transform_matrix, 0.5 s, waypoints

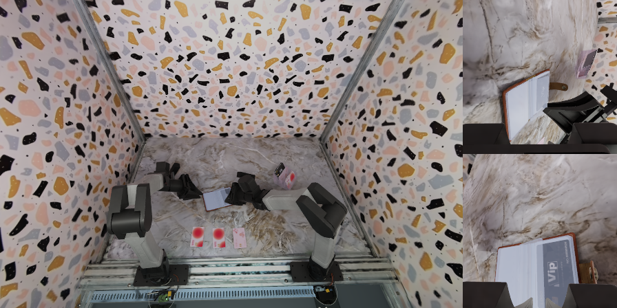R 301 44 28, 49 58 -65, 19 -80 -57, 16. L 303 178 86, 23 -80 -55, 18 -52 83, 22. Camera -133 61 883, 66 -4 -75, -3 -100 3
right matrix: 0.852 0.188 0.490 0.301 -0.157 -0.799 0.580 0.044 0.500 -0.571 -0.651 0.028; gripper: 0.016
left matrix: 0.958 0.176 0.228 0.303 0.287 -0.524 -0.802 0.178 -0.021 0.833 -0.552 0.086; gripper: 0.022

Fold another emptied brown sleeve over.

right matrix: 0.832 0.216 0.512 0.304 -0.171 -0.777 0.605 0.050 0.528 -0.591 -0.610 0.044
left matrix: 0.959 0.168 0.228 0.303 0.283 -0.528 -0.801 0.178 -0.015 0.833 -0.554 0.086
